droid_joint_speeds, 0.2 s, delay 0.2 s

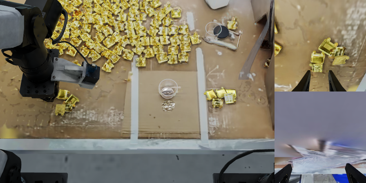R joints -97 93 82 -87 -55 -103, 105 -529 241, 83 -3 -56, -1 -100 4, 95. L joints -14 88 43 -46 0 77, 217 196 26, -2 0 -100, -100 2 2, 34. Camera -114 0 721, 43 1 -90, 1 -100 -1

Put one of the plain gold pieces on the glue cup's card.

[0.00, 0.00, 0.00, 0.00, 0.00, 0.00, 0.00, 0.00, 0.00, 0.00, -0.01, 0.00, 0.00, 0.64]
